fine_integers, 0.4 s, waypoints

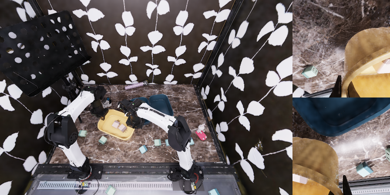R 235 9 128, 1 8 -100, -29 -95 -8, 9. L 301 237 130, -12 -2 -99, -38 -92 6, 8. Camera -125 -61 875, 64 0 -77, 0 -100 0
23485,892,12758,-30303,4534,85,858,30116,23713,13001,30351,-6111,-1798,820

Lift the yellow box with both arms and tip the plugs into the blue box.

32237,-4822,22259,-30550,820,-5840,0,33767,18724,21262,30066,-2784,4209,0
